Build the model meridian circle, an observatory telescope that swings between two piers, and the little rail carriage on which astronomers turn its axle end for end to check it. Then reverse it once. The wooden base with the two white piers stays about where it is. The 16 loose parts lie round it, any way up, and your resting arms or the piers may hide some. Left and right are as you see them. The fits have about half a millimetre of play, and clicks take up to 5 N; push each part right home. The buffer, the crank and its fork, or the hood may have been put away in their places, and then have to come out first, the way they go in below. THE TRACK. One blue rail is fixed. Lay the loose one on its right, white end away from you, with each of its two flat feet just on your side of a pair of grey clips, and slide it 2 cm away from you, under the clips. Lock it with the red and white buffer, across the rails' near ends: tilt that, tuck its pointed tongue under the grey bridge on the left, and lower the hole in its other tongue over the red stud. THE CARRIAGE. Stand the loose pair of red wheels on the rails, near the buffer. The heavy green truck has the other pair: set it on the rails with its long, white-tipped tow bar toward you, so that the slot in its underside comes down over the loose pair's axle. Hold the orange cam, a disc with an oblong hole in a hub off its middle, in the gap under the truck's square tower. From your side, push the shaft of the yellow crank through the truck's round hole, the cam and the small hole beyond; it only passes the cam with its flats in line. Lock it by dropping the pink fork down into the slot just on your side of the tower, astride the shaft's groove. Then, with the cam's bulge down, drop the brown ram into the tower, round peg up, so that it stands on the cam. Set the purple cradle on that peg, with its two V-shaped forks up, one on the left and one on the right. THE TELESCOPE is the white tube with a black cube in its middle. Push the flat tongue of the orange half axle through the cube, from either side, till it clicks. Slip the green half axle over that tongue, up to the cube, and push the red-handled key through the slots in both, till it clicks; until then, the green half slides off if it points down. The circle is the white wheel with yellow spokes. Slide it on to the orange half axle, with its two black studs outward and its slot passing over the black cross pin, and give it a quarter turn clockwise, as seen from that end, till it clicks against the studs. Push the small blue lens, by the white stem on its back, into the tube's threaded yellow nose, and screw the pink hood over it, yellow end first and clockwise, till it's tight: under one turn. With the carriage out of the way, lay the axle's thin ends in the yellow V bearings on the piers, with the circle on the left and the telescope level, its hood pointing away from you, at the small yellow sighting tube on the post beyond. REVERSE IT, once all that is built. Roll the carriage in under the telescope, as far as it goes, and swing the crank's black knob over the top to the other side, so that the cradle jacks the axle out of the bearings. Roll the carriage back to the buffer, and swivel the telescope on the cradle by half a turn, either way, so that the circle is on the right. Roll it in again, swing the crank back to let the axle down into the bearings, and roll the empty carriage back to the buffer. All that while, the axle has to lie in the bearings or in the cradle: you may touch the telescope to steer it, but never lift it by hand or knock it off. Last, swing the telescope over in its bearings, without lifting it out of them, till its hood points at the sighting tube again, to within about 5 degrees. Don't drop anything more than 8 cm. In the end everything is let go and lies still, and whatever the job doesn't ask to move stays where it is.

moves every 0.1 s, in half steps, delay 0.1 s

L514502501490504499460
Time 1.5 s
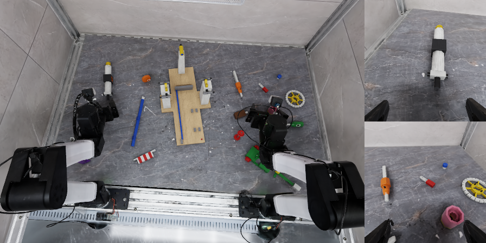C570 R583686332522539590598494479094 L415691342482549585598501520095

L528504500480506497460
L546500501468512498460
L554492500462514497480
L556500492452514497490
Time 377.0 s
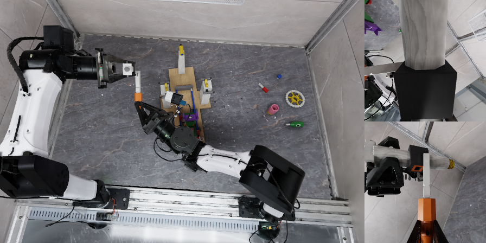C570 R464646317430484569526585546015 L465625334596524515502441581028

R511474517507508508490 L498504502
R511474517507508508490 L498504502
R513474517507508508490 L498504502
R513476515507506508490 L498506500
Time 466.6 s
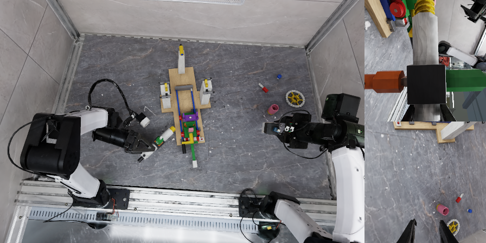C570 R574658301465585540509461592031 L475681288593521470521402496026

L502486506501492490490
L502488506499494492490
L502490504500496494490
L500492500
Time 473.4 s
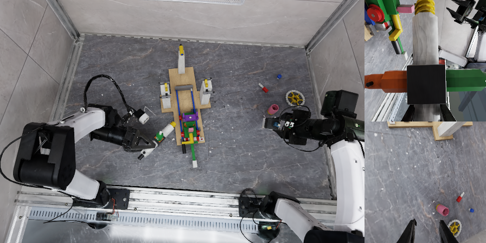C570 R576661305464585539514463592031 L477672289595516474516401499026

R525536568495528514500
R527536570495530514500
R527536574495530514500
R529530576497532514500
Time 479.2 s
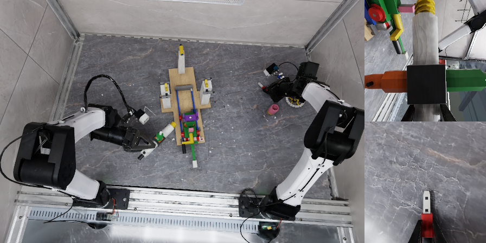C570 R593703362463580548579500561013 L477672289595517473517401498026

R504504496
R504504496
R504504496
R502502496
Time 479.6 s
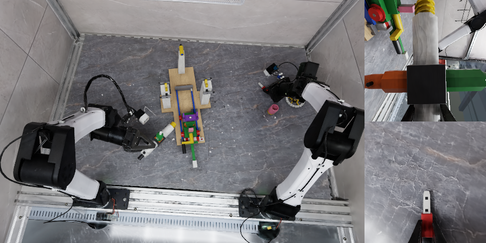C570 R593703362464580548579500561013 L477672289595517473517401498026

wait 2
R500490498 L505488490502504500490
R500480500 L509476479504508502490
R500466502502500500490 L516458465508514501490
R498456504506500500490 L517442455510516501490
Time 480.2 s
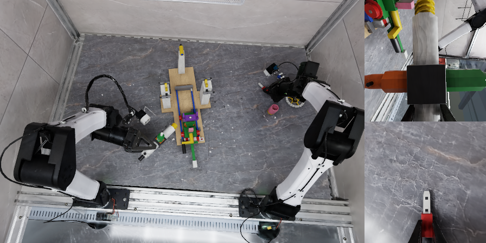C570 R593702362463581547579501561013 L478671287594517471517401497026

R498444504514498499490 L525432460512518501490
R500426506522496498490 L532430470512522501490
R499404510532494498490 L541432487512524501490
R495392508538492497490 L548434501512524499490
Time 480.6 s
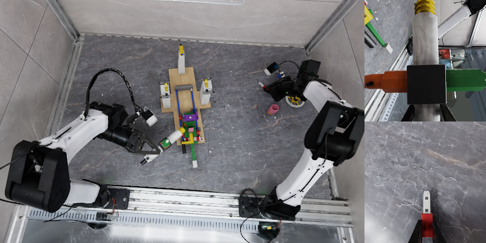C570 R593700362464580548579499562013 L483661282590519461516402487026

R491388509542490499490 L552438504512522499490
R488390507544488501490 L557444506510522499490
R488392505546488501490 L558448504508520499490
R488392503548488499490 L560448504508520499490
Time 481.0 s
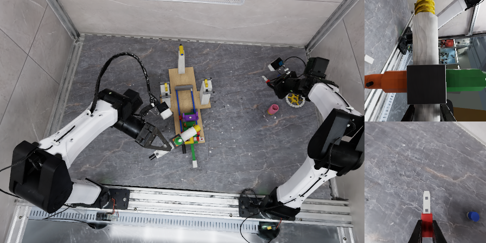C570 R592688362463573557577489563013 L493651282584522450511403476026

R486390501548486499490 L560448500510518499490
R486386499550486497490 L562446498510518497490
R486384495550486497490 L564450498510518495490
R485386491550486497490 L568452499512518493490
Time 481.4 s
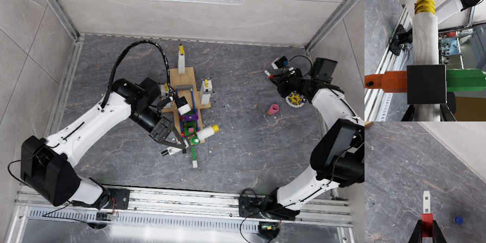C570 R591677361462564567573477564013 L503642281578524442507405470026

R483388489550484495490 L570460503510516493490
R483390485550484495490 L573464507510516493490
R481392479548484493490 L571472513510512493490
R480392477548484493490 L572480519510510493490
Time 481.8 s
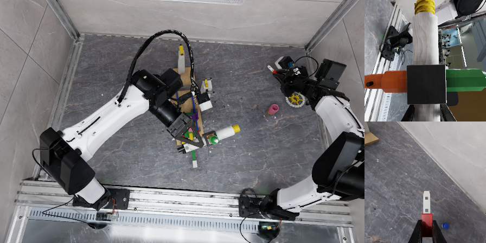C570 R589666359459553575569464563013 L515636281572524435501406466026

R478392473549484491490 L561488516508508495490
R478394469549484491490 L555490516508508493490
R478398465547484491490 L545492513508506493490
R477400463547484491490 L537492509508504493490
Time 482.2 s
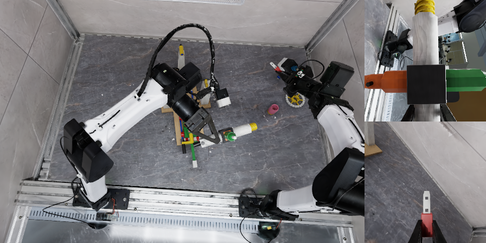C570 R586656355457541580564451559013 L525635283568525432498407464026

R477402461547484489490 L522492504506502494490
R475406458547484489490 L512490503506502494490
R473408454547484487490 L508490505508500493490
R473410452547484487490 L506490506508500493490
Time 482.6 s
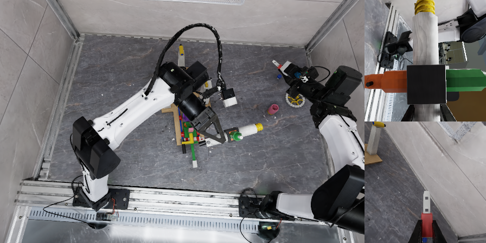C570 R583646350454529584558439554013 L528635283567525430498407464026

R472414448547484485490 L504492504508500493490
R472416448547484485490 L504492504507500491490
R472422444545484483490 L504492504505500492490
R472424442545484483490 L504492502506500494490
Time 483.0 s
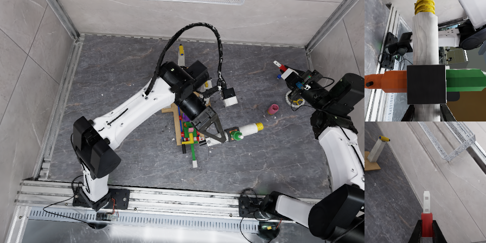C570 R580637344450518585551427546013 L529635284567525431497407463026

R470428438545486483490 L502492500
R469434436545486483490 L500492500
R469438436543486481490 L500492498
R469440436543486481490 L498492498
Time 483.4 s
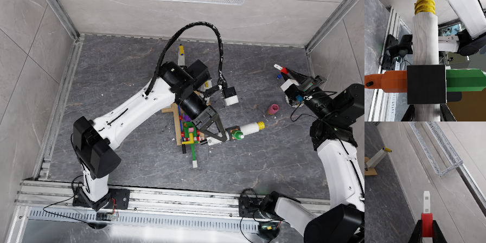C570 R576630336446508583543417536013 L529635284568525431496408462026

R469444434543486481490 L498492498
R469450432543486481490 L498494498
R469456430541488479490 L498494498
R469458430541488479490 L498494498
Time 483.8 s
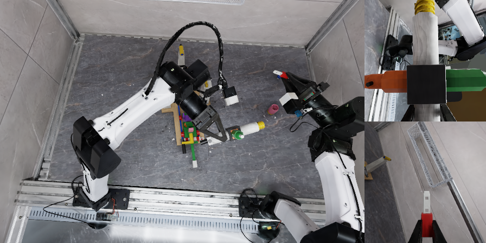C570 R572624327441499580535410524013 L529635284568525431496408462026

R467462430541490479490 L498494498
R469466430541490479490 L498494498
R469474430539490479490 L498496498
R469474430539490477490 L498496498
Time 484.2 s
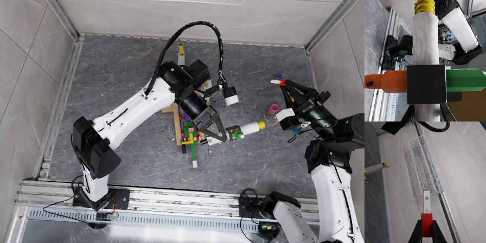C570 R567620318436492576526404511013 L529635284568525431496408462026

R469480430539492477490 L498496498
R469484430539492477490 L498496498
R469490432537492477490 L498496498
R471492434537492477490 L498496498
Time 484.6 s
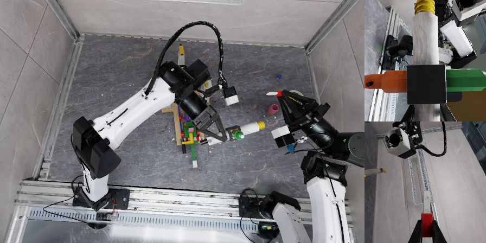C570 R562618309431487571516401497013 L529634284568525431496408462026

R471496434537492477490
R471502434535494478490
R469506434535494478490
R469506434535494478490
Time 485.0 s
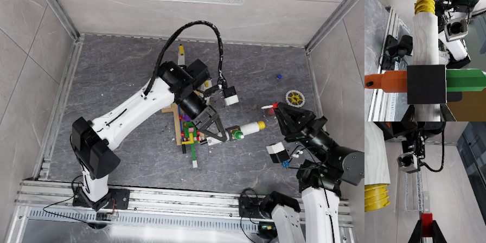C570 R558618299426483565506402482013 L529634284568525431496408461026

R470510442533494480490
R475512452527494482490
R482510465519496489490
R480508469515498491490
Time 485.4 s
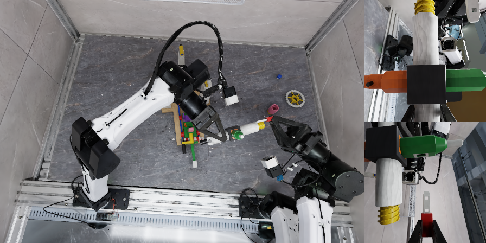C570 R554619291422482560498405469013 L529634284568525431496408461026

R478510473514500493490
R478512477510500495490
R483516491
R490516501498506504490
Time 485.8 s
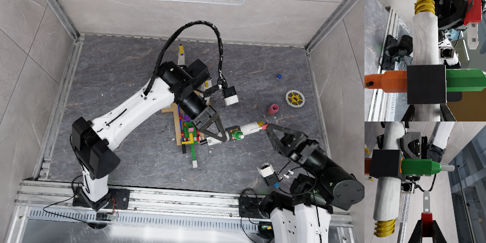C570 R550619286419482556494408461013 L529634284568525431496408461026

R492514505498508504490
R494512504500510504490
R494510504500510504490
R498504504500510504490
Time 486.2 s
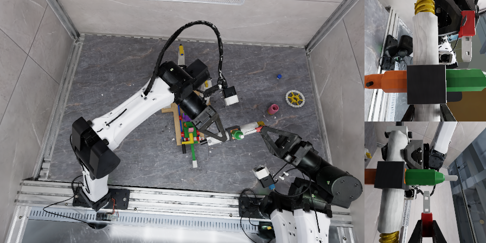C570 R547620286418483555494408462013 L529634284568525431496408461026

R504502506502510504490
R509498507502510504490
R506496504504508504490
R504496502504508504490
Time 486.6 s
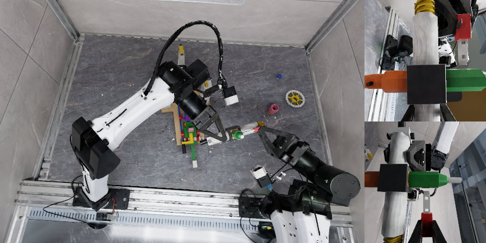C570 R546621286419483557494407464013 L529634284568525431496408461026

R504496500504506504490
R504496500504506502490
hold
hold
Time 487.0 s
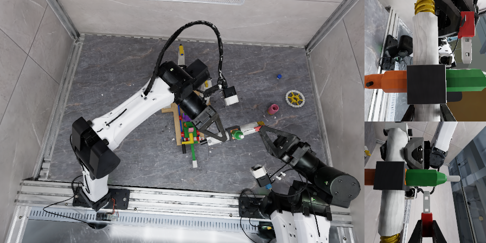C570 R547620286421481558494408462013 L529634284568525431495408461026

R500504500
R500504500
hold
hold
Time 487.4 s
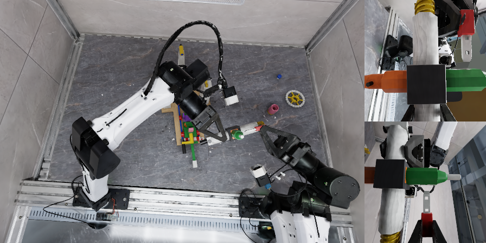C570 R547620286422481559494408462013 L529634284568525431495408461026

hold
R498504500500494500490
R498508502502490502490
R492508501502488502490
R488502495504488500490
R487492489506490500490
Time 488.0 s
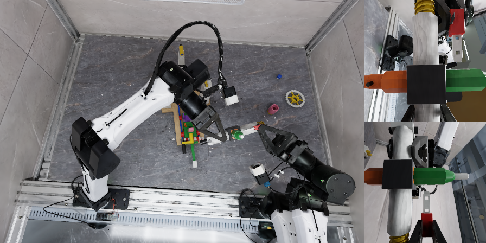C570 R547623288421480558496407463013 L529634284568525431495408461026

R491492489506492498490
R493496492502494500490
R496498494
R496500496
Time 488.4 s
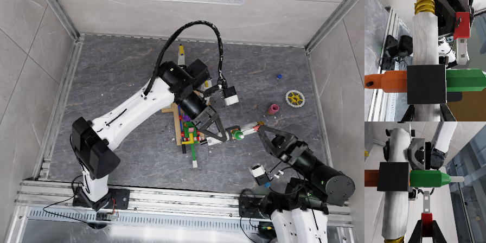C570 R546622287420479556496409460013 L529634284568525431495408461026

R496502496
hold
hold
hold
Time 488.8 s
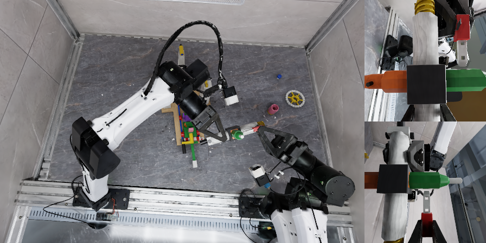C570 R546622286419479555497408460013 L529634284568525431495408461026

hold
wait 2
R500502502498498498490
hold
R496502498
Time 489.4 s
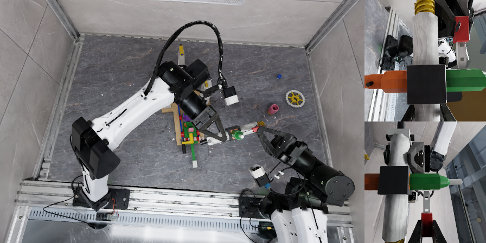C570 R545622286418480554497408461013 L529634284568525431495408461026

R492498495
R488496495
R488496495
R490496495
